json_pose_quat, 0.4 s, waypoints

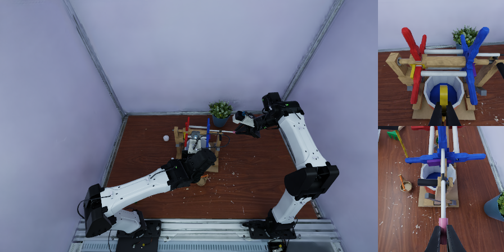R 355 -160 295, 15 69 -71, 99 -11 10, 11. L 280 38 287, 91 -8 -41, -9 -100 0, 8. Camera -104 50 895, 64 3 -77, 1 -100 -3
{"right": {"position": [0.355, -0.160, 0.295], "rotation": [0.218, -0.676, -0.630, -0.314], "gripper": 0.011}, "left": {"position": [0.280, 0.038, 0.287], "rotation": [0.023, 0.840, -0.040, 0.541], "gripper": 0.008}}

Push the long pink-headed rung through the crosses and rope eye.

{"right": {"position": [0.357, -0.149, 0.295], "rotation": [0.219, -0.675, -0.631, -0.314], "gripper": 0.000}, "left": {"gripper": 0.000}}
